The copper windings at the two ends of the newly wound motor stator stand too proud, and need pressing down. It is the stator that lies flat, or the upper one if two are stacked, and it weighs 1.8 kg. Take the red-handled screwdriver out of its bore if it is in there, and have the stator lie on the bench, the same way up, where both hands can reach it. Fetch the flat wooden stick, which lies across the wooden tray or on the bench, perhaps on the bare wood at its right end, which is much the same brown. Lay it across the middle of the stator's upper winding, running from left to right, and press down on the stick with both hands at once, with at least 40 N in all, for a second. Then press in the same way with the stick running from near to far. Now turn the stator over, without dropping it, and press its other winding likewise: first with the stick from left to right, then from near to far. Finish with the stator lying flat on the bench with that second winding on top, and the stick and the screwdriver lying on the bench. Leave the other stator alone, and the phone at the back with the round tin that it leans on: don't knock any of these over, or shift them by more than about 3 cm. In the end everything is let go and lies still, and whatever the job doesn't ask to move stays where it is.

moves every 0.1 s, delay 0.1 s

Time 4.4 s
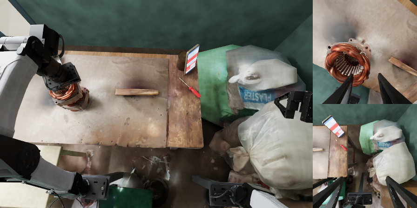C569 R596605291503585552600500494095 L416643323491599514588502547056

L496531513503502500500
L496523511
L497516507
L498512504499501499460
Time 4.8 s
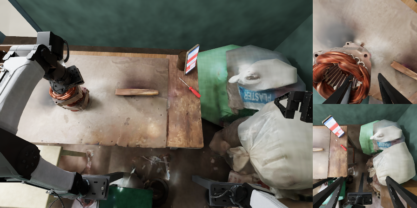C569 R596605291503585552600500494095 L416649326490598517588501547056

L499511502498501499460
L502512502498501497463
L502512499497502498473
L502512499497502498473
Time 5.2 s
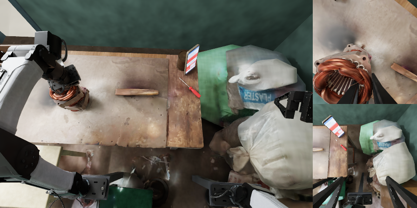C569 R596605291503585552600500494095 L414649327489598519588500547028

L503512499497502498473
L503512499497502498490
L503512499497502498490
L499500504501502501490
L495488510506502504490
L491471514511501507490
L486454519517500510490
L486443518517500510490
L486433517517500510490
L499429512517502510490
L512430509518503510490
L529442503517505509490
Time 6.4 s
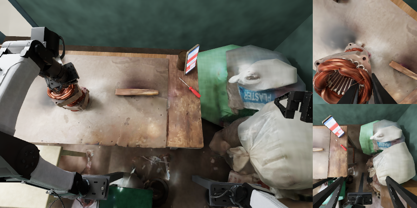C569 R596605291503585552600500494095 L416645326490598518589501546028

L541448495517506507490
L545449490518505506490
L543450487518503506490
L540453487518502505490
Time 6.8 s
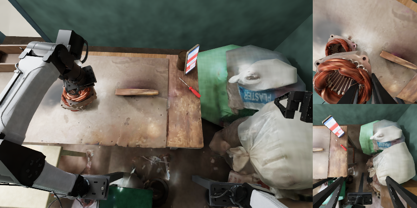C569 R596605291503585552600500494095 L434644322492598518593501536028

L538457489518501505490
L536464490518501505490
L536468492518500505490
L535471495519500504490
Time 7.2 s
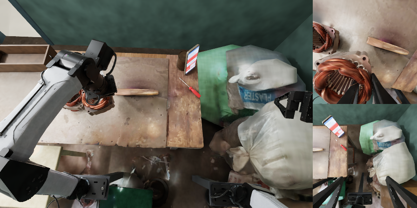C569 R596605291503585552600500494095 L454645313495598517596500527028

L537473497519500503490
L538475499519501502490
L539477500518501501490
L540481501517501501490
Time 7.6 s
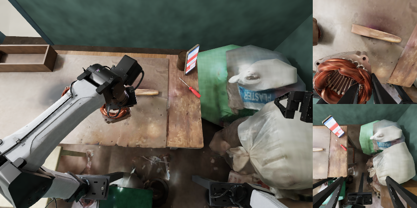C569 R596605291503585552600500494095 L471648305497598518598499520028

L541486501516501502490
L543491502515501502490
L546491503514501501490
L540491508515500500490
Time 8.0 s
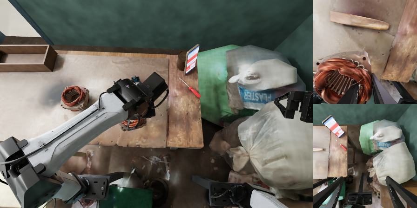C569 R596605291503585552600500494095 L487654297498598519599499513028

L535490514516500498490
L521487521517498498490
L509487527517497498490
L500485528516497499490
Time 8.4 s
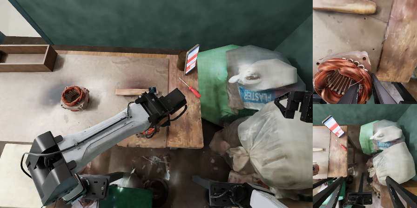C569 R596605291503585552600500494095 L500662293500598519600498509028

L495487525515497501490
L493487523514497502490
L494487523514497502490
L495494519510498502490
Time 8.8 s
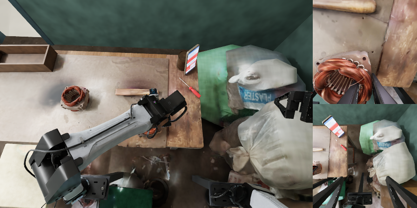C569 R596605291503585552600500494095 L500667293500598520599498510028

L496500514507498502490
R484509507500492500465 L495507508502498503490
R467517514500484500465 L494516502499498504490
R446529523500474500482 L494516502499499504528
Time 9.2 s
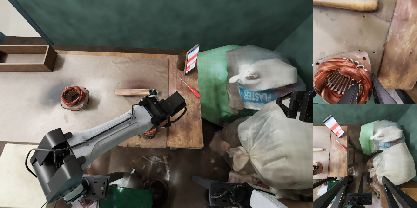C569 R594606292501586552600500497069 L500668293500598520599498511028

R435533529502468500500 L494515503499499504528
R429534534503465501500 L493495503499498503524
R427535537504464501500 L491475503499498504500
R426536539504463502500 L472459504498492503519
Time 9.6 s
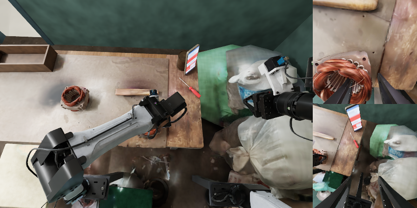C569 R573618300485587547595500530060 L500667293499598520599498511055

R425536538504462502500 L452451503497486502519
R425536538505462503500 L426456500495479502510
R424538536506461503500 L416461497494475502500
R425539535507461504500 L415470493493474502500
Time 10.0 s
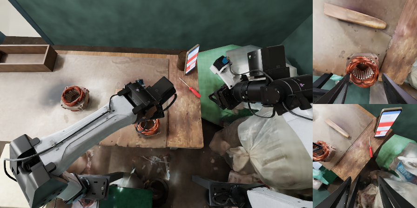C569 R551632311469587537578501563060 L487652298498598520597496525073

R425538535508461504500 L416478489491474502500
R426536537509461505500 L428484489491478502500
R426535537510460506500 L438486488491481501500
R426537534509460506500 L463494488492489501500
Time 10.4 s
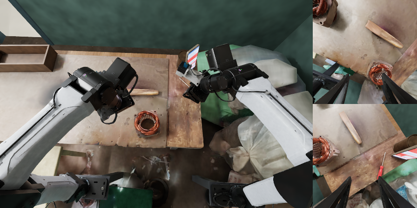C569 R529649322456586525549500587060 L462642299494598517586497551073

R426539530507460506500 L482500489493495501500
R432537523503465505500 L495502491495499500500
R439534515499470503500 L499502494497500500500
R462521500496480502500 L500502495
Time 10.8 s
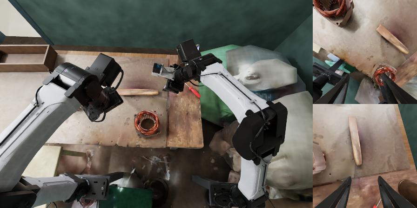C569 R507663336447583514515493599060 L455640298492599512582499558073

R482511489495488501500 L500502495
R497503482494493500500 L499502495
R499500487495496501500 L499502495
R498499490496497501500 L499502495
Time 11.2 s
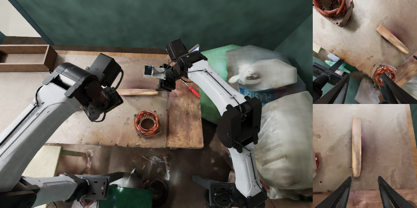C569 R501667337446584507504494600060 L455640298492599512582499558073

R497499491496497502500 L499502495
R497499491496497502500 L499502495
R497498491496498502500 L499502495
R497499492496498502500 L499502496
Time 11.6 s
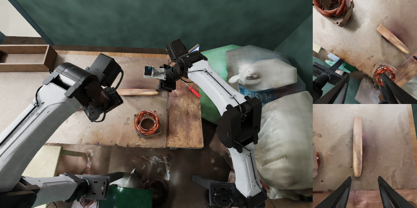C569 R501667337446584507503494600060 L455640297492599512582500558073

R497499492496498502500 L499502497
R497499492496498501500 L499501498
R497499492496498501500 L499501498
R497499493497498501500
R497500493497498502500
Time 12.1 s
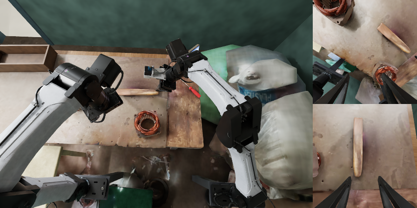C569 R501667337446584506503494600060 L455641297492599511582500558073

R497500493497498501500
R497500492497498501500
R497500493497498501500
R497500493497498501500
R497500493497498501500
R490513487494498500500
R483526481491498498500
R483534481491498498500
R487539484492499498500
R494532490494501499500
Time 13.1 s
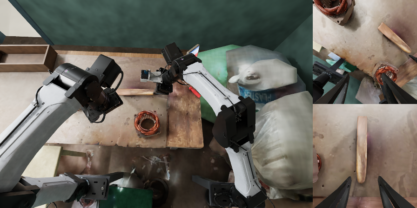C569 R497672334447585502500498600060 L455641297492599510582501558073

R499526495495501500500
R499521497496501500500
R500520497496501500500
R501520495496501500500
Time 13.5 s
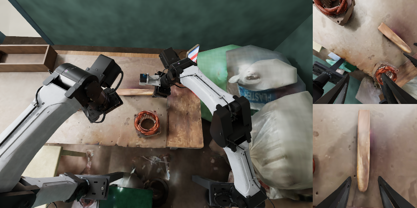C569 R496676333447585501500499600060 L455641297492599510582501558073

R501520494496501499500
R501519494495501499460
R500517495496501499460
R501516495496501499460
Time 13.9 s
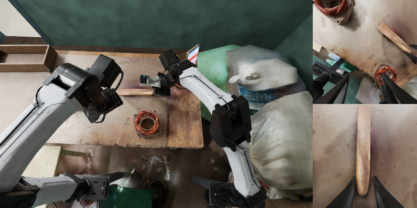C569 R496679333447585501500499600033 L455641297492599510582501558073

R501516495496501499475
R502495494495501499476 L502500500500495500500
R502475494495502499476 L503499500500489500500
R504449488495502499490 L505498501500480500500
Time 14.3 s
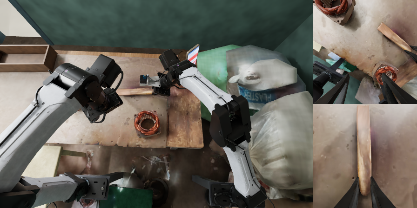C569 R496678333447585501500499600025 L455641296492599510581501559073

R505427484497503500490 L506497502500474500500
R515430459497504500490 L510499504500470498500
R522433437498505500490 L512503503499468497500
R525448426499505501490 L515508501499467494500
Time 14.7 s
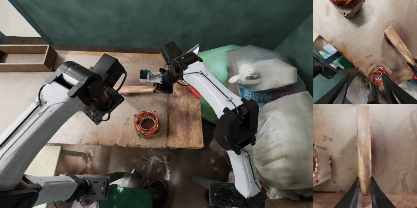C569 R499664327448586499503503600025 L457640296491599509566499576073

R519464433502505502490 L519511500499467492500
R515484445503505503490 L523513500500467490500
R515496450502505502490 L526517500500467488500
R514498455502505503490 L524517501500471489500
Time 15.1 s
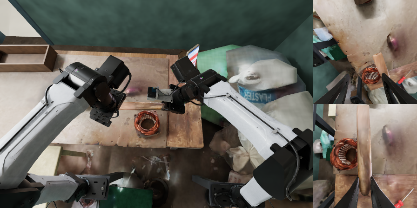C569 R507655302450586499506505600025 L462642294496600506540496592073

R513495457503505503490 L521513503501475489500
R506491475504504504490 L515507505502483492500
R500490491504503504490 L510503505502489495500
R495491503503503504490 L507499505502494497500
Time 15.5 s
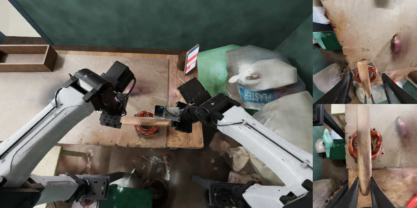C569 R512655289449586501509504600025 L466646293502600505519495598073

R497495502502502502490 L505499504502497498500
R498496500 L504499503
R499497499 L503499503
R499496498 L503499502
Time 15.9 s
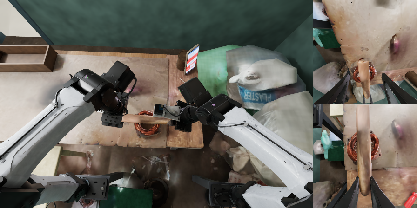C569 R512655290449586503510502599025 L467646294503600506515493599073

R498496498 L503499502
R498496498 L503499502
R498496498 L502500502
R498496498 L502500502
R498496498 L502500502
R499496498 L502500502
R499497498 L502500502
R500497499 L502500502
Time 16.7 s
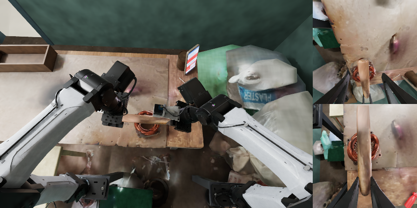C569 R511654290448586504511502599025 L467646294504600507515493599073

R499498499
R500498499
R500498499
R500498499
R500498499
R500498499
R500498499
hold
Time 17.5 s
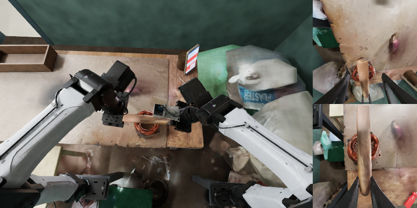C569 R511654290448585504511502599025 L468646294504600507515492599073

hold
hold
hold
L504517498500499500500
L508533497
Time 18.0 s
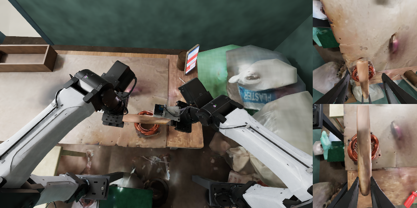C569 R511654289448585504511502599025 L468646294504600507515492599073

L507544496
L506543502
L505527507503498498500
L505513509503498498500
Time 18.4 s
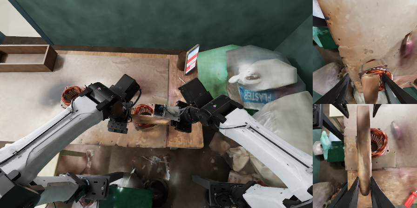C569 R511654289448585504511502599025 L469659291503600505515495599073

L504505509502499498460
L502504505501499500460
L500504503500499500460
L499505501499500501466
